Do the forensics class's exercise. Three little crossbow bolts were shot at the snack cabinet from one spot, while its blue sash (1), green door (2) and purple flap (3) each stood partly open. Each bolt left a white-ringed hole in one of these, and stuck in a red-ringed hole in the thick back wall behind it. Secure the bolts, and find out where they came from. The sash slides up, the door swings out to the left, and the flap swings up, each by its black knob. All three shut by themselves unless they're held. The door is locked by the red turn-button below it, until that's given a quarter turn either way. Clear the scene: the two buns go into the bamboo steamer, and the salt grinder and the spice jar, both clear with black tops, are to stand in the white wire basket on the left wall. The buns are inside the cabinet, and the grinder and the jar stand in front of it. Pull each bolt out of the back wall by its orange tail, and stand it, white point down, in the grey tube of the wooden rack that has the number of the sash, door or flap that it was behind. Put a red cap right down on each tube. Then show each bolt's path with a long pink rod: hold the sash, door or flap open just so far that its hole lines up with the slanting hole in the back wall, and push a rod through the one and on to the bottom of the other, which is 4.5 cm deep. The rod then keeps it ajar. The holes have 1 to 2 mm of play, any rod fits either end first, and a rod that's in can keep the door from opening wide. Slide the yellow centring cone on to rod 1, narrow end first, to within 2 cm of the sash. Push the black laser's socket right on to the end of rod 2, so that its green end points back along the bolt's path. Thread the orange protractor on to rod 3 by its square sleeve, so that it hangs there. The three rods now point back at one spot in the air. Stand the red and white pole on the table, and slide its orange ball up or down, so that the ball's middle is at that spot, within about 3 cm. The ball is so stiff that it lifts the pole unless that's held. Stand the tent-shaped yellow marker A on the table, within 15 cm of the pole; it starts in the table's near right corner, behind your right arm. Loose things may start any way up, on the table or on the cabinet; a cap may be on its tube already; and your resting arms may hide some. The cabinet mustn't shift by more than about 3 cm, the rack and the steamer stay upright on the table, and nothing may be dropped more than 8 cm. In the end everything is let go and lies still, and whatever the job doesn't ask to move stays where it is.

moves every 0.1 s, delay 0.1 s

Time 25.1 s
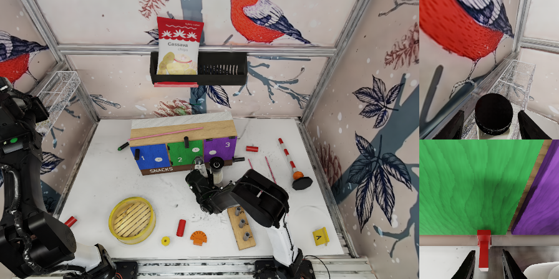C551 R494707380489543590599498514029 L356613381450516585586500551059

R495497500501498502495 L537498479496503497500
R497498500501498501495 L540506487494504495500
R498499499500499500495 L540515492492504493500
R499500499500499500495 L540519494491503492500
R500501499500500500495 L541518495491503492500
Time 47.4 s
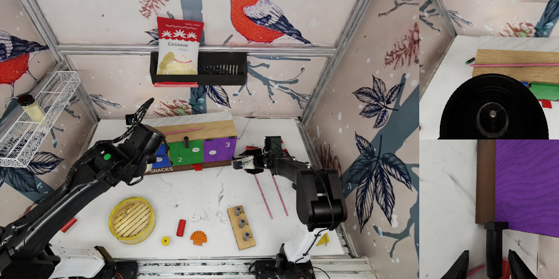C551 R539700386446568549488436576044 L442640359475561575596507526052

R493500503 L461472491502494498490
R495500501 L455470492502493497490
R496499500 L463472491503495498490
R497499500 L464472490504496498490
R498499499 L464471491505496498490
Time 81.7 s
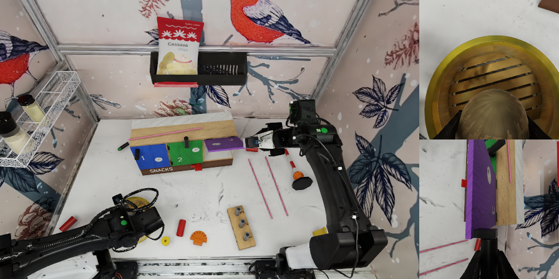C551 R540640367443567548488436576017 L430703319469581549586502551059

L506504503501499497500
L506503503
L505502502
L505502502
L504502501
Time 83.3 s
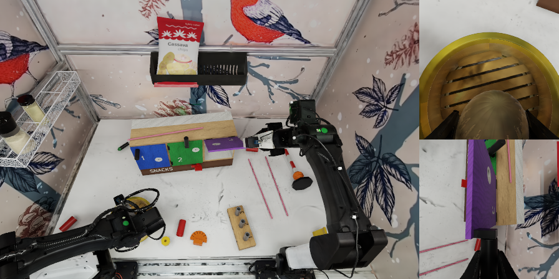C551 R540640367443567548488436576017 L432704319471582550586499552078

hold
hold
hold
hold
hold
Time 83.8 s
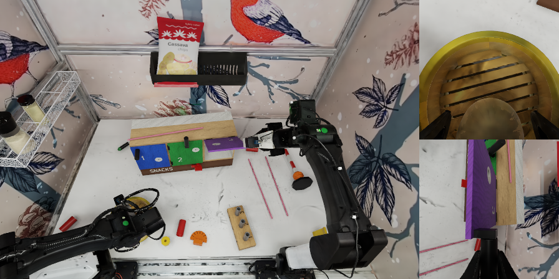C551 R540640367443567548488436576017 L432704319471582550586498552087

L499493500
L499486500
L500479500
L501473501
L501463500
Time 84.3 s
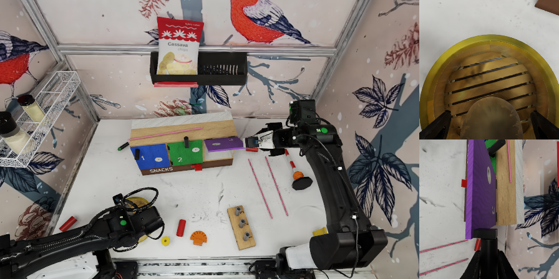C551 R540640367443567548488436576017 L432701319472582550586499551087

L499456498
L505454497503502501500
L510456497507505501500
L516471502512509502490
L518481511517510501490
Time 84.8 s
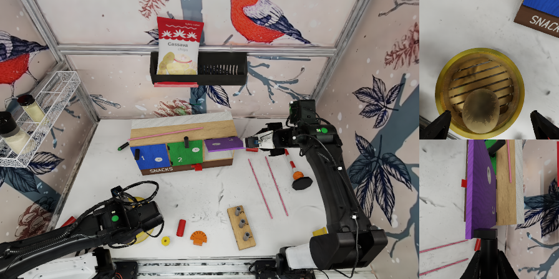C551 R540640367443567548488436576017 L437687319477581554589495545085

L524489519521510499486
L531492525524511496491
L538493528524512495485
L544492530525512494489
L540490527521509494494
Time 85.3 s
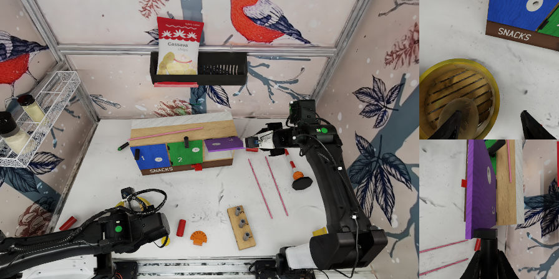C551 R540640367443567548488436576017 L445686323488569572595487529062

L543488527521508493491
L545486528521507493491
L544487527521507493495
L545484529521505493488
L546480531522504491488
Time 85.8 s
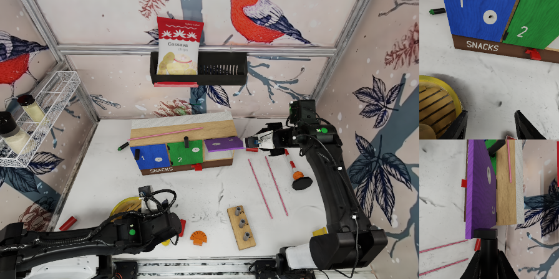C551 R540640367443567548488436576017 L461687333500553585597479513046

L547478532523503491493
L545476533523501491490
L542472536523499490490
L541469537523498489495
L530469528518498489500
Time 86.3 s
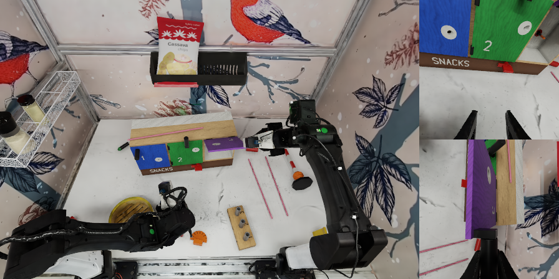C551 R540640367443567548488436576017 L475687342506536593597477503030

L531466528519497487494
L534463531520496486494
L538466536521495487500
L528470527516496488500
L526469527517495487500
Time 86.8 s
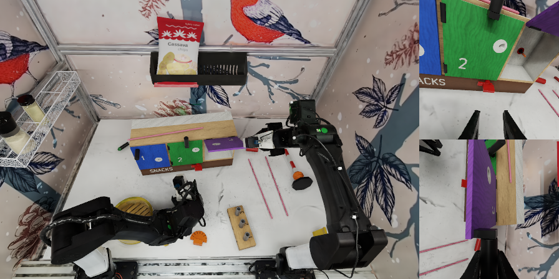C551 R540640367443567548488436576017 L487684352506519598596472499025

L527470530517495486500
L532476536518494487500
L522481526514495489500
L520481525515495488500
L521481527516495487500
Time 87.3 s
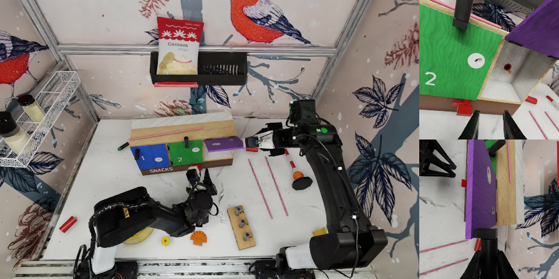C551 R540640367443567548488436576017 L497680363503504600594465499025

L527486535518494486500
L518490525514496489500
L514490525513497490500
L514489527512497490500
L516490530512497490500
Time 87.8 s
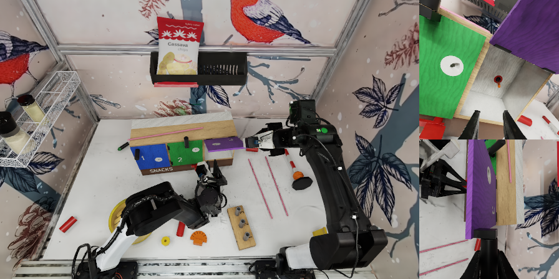C551 R540640367443567548488436576017 L507679375496488599590455499025

L512497530508499494500
L508500525506501497500
L507498520505502497500
L508500519504503498500
L508503516503503499500
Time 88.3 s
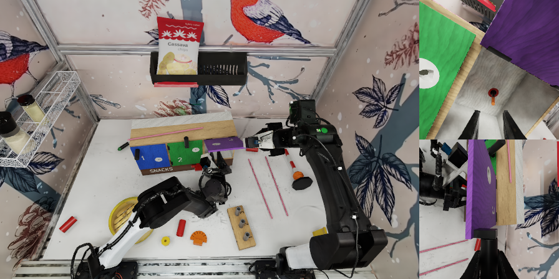C551 R540640367443567548488436576017 L509679384491483598587451499025

L509504515502503500500
L508504512502503499500
L508504510502503499500
L507504510502504499500
L507504511502503499500
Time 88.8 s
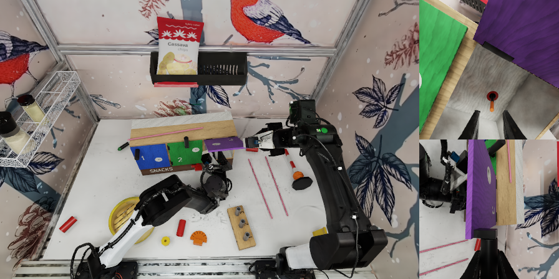C551 R540640367443567548488436576017 L510679388491482598588452499025

L506504512502503498500
L507504512502503498500
L506504508502503498500
L506504506501503498500
L506503504502503498500
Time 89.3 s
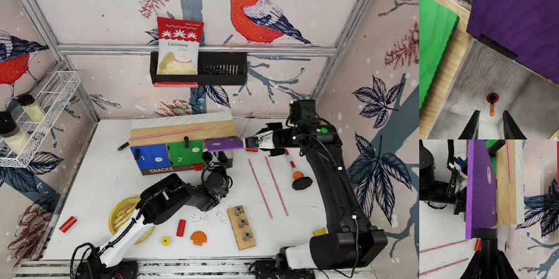C551 R540640367443567548488436576017 L510680391491482598588453499025

L506502503502503497500
L505501503502503497500
L505502503502503497500
L504502503502503498500
L502501502502502498500
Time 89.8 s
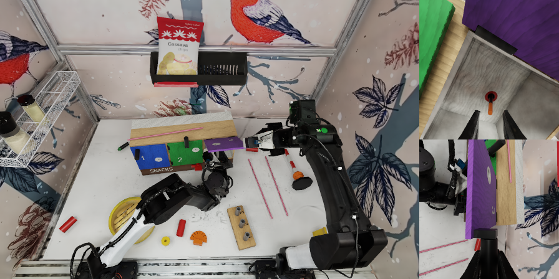C551 R540640367443567548488436576017 L511681392493482598588452497025

hold
L500496500
L500496499
L500497499
hold
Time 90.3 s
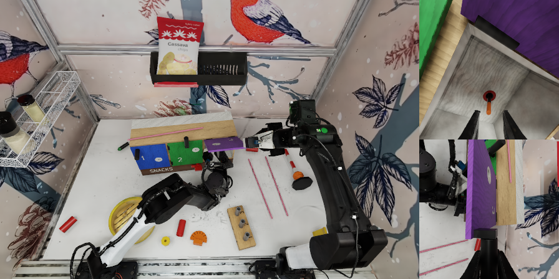C551 R540640367443567548488436576017 L512681392494481598587451496025

hold
hold
hold
L501502507500499500494
L502504513501499500494
L503506519501498501492
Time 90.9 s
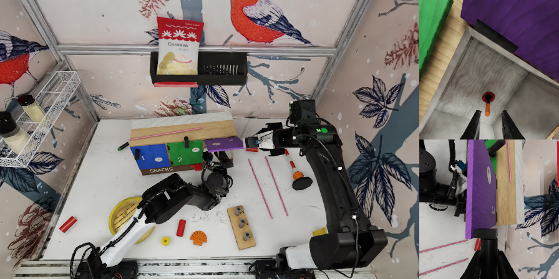C551 R540640367443567548488436576017 L512680393493480598586450495021

L502508520501498502494
L502508516500499503500
L502506509499500504500
L503505504498500505500
L503504502498500505500
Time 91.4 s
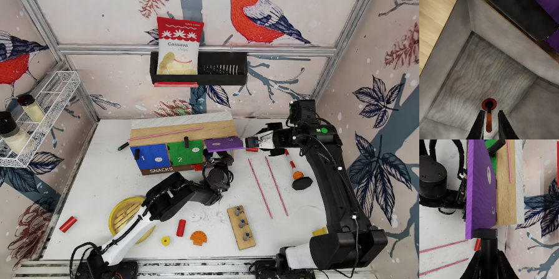C551 R540640367443567548488436576017 L512681399491477597585447496014

L503504501499500504500
L502505501499500504500
L502505501499500504500
L502504501499500504486
L501502501499500503486
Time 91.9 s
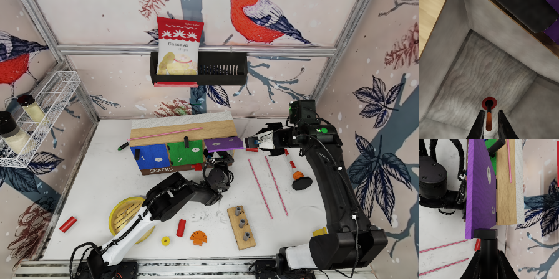C551 R540640367443567548488436576017 L512682399491477597586449496010

L501501501499501502495
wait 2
L501500501498502501496
L500499501496503501496
L502498499497503500496
L503496498497502500496
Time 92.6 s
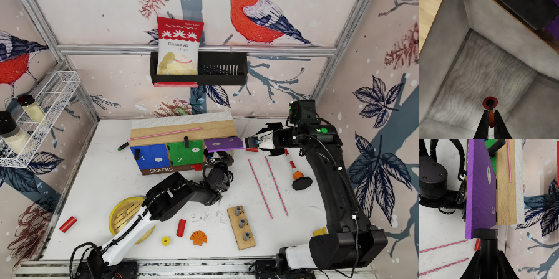C551 R540640367443567548488436576017 L512682399492478597586450496005

L503496495
L502495492
L501495491
L500495489
L500496489
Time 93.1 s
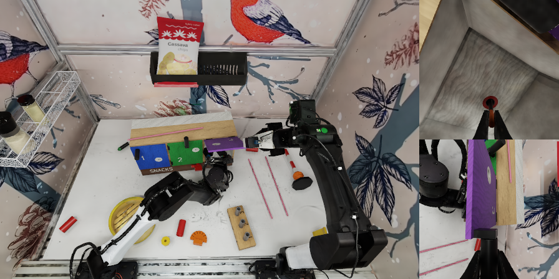C551 R540640367443567548488436576017 L512682399494479598587451495005

L500496489
L500496490
L500496489
L500496490
L500495490
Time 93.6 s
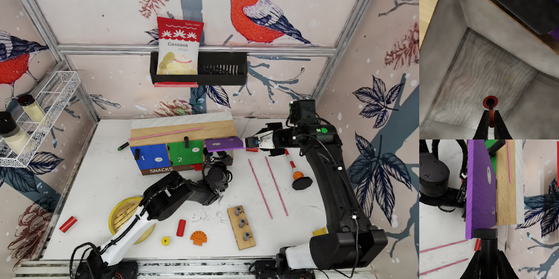C551 R540640367443567548488436576017 L512682399495480598587452494005

L501496490
L501496490
L500496490500499497496
L500496490500498497496
L501496491500498497496
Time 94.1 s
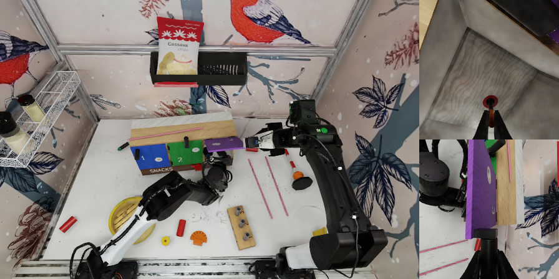C551 R540640367443567548488436576017 L512682399496480598588452494005

L501496491500498497496
L500496493
L499497499
L500498502
L500498503
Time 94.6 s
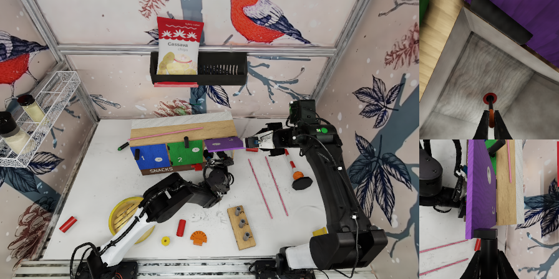C551 R540640367443567548488436576017 L512681396492481598587450497005

L500498503
L500498503
L500498503
L500498503
L500498503
L500498503
L500498503
L501498502
L502498501
L501498500
hold
